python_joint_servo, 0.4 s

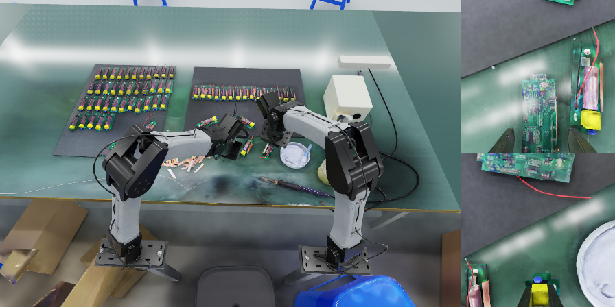R joints 28 116 85 -45 11 51, 399 -137 56, 30 -6 -95, -41 -91 -8, 14. L joints -41 115 73 -18 -9 -17, 375 19 32, 48 -20 -86, -37 -93 1, 47. Camera -131 3 836, 52 2 -86, 3 -100 0
right.servo_j([0.483, 2.016, 1.483, -0.790, 0.189, 0.895])
right.gripper.move(0.014)
left.servo_j([-0.718, 2.014, 1.274, -0.308, -0.165, -0.294])
left.gripper.move(0.047)

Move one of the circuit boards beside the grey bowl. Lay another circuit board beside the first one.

right.gripper.move(0.007)
left.servo_j([-0.717, 2.033, 1.265, -0.293, -0.169, -0.301])
